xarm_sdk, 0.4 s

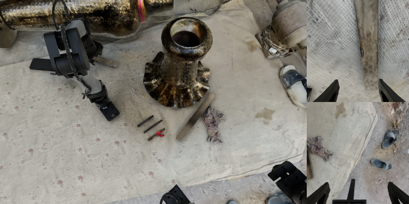R 282 -361 306, 44 -1 -90, 1 -100 1, 92. L 108 525 64, 6 4 -100, 90 43 7, 63. Camera 2 -93 841, 23 28 -93, 78 -62 0
right.set_servo_cartesian([282.0, -360.5, 305.9, 179.3, -26.0, 0.9])
right.set_gripper_position(841)
left.set_servo_cartesian([108.1, 525.1, 63.6, 176.0, -0.8, 115.6])
left.set_gripper_position(573)

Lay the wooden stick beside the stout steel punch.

right.set_servo_cartesian([281.9, -360.4, 305.7, 179.4, -26.0, 0.8])
right.set_gripper_position(849)
left.set_servo_cartesian([110.0, 549.6, 59.8, 174.6, 0.1, 122.4])
left.set_gripper_position(581)
